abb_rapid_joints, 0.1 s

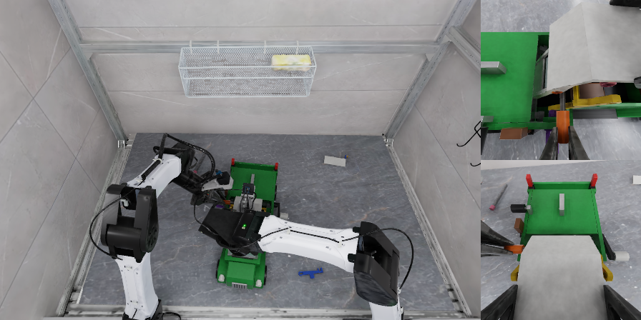R joints 67 114 94 -52 46 67, 282 50 163, 74 -10 -66, -13 -99 -1, 83. L joints -9 114 88 -63 46 88, 354 127 124, -12 -72 -68, -99 14 2, 12. Camera -111 65 899, 63 0 -78, 0 -100 0
T_ROB_R: MoveAbsJ [67.1,114.0,94.0,-52.1,46.5,67.0], vmax, fine, tool0;
T_ROB_R: g_MoveTo 83.3;
T_ROB_L: MoveAbsJ [-9.3,114.3,87.7,-62.9,46.1,88.3], vmax, fine, tool0;
T_ROB_L: g_MoveTo 12.3;

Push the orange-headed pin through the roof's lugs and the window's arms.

T_ROB_R: g_MoveTo 42.5;
T_ROB_L: MoveAbsJ [-10.0,112.4,86.2,-60.3,44.8,87.3], vmax, fine, tool0;
T_ROB_L: g_MoveTo 0.0;
